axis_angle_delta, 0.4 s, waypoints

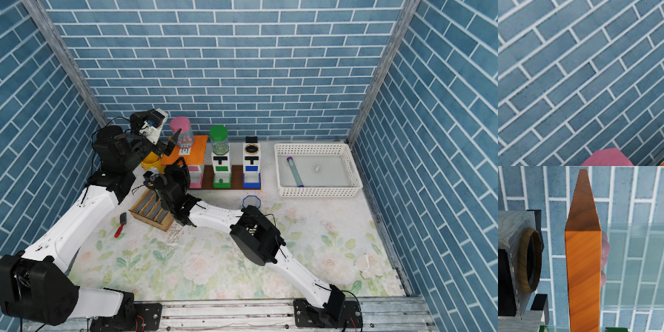R 456 170 206, 100 -3 -1, 2 3 100, 6. L 451 183 386, 91 -41 0, -35 -78 -52, 91. Camera -120 -62 867, 64 -1 -77, -1 -100 0

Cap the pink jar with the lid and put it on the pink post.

right position: 0.9 0.3 -2.4; rotation: 0.32 -0.41 -0.86 3.1; gripper: 0.0
left position: -0.1 0.0 -3.8; rotation: -0.54 0.74 0.40 22.8; gripper: 9.2
